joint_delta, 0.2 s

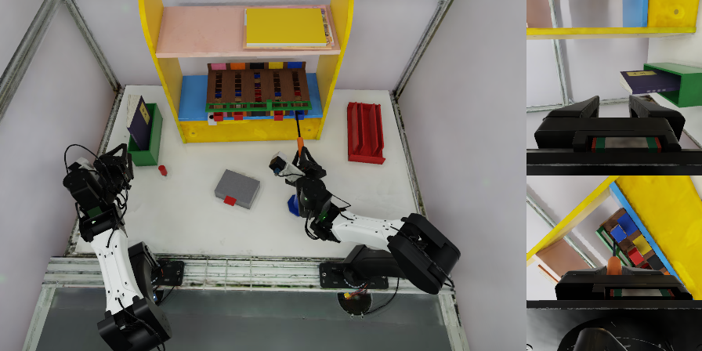R joints 49 70 20 49 45 -51, 304 -141 214, 100 6 -1, -4 62 -79, 18. L joints 30 35 26 -3 34 -83, 271 350 250, 98 -8 -16, -16 2 -99, 35. Camera -198 -24 969, 49 -1 -87, 1 -100 1

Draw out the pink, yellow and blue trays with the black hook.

R505469502446511205482 L500500500500500500501
